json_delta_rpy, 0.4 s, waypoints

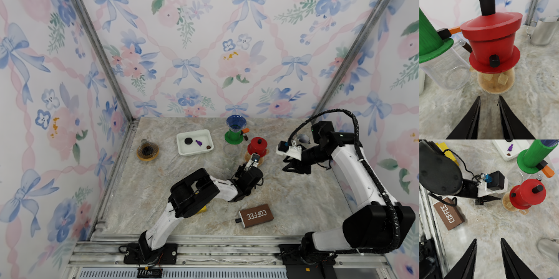R 287 -234 209, 19 48 -86, 95 -30 4, 40. L 375 -119 60, 87 -29 -39, -37 -92 -13, 29. Camera -120 83 879, 63 0 -78, 0 -100 1

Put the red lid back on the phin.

{"right": {"position": {"x": 0.0, "y": 0.1, "z": 0.2}, "rotation": {"roll": -0.3, "pitch": -0.1, "yaw": 0.5}, "grip": 0.44}, "left": {"position": {"x": 8.1, "y": -15.3, "z": 80.4}, "rotation": {"roll": -11.1, "pitch": -6.8, "yaw": 1.5}, "grip": 0.33}}
